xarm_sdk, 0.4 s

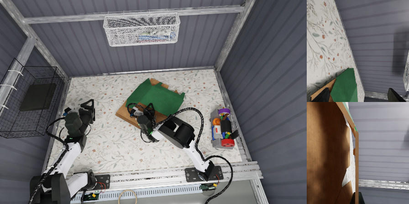R 419 -45 68, 97 -22 -11, 10 -5 99, 2. L 376 282 184, 95 -18 -26, 22 -22 95, 72. Camera -87 -37 962, 51 -2 -86, -7 -100 -1
right.set_servo_cartesian([418.7, -45.2, 68.4, 96.0, -1.7, 76.8])
right.set_gripper_position(23)
left.set_servo_cartesian([376.4, 282.3, 184.1, 105.1, -9.6, 76.8])
left.set_gripper_position(657)

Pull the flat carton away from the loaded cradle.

right.set_servo_cartesian([417.6, -45.5, 61.0, 96.4, -1.2, 77.2])
right.set_gripper_position(238)
left.set_gripper_position(238)
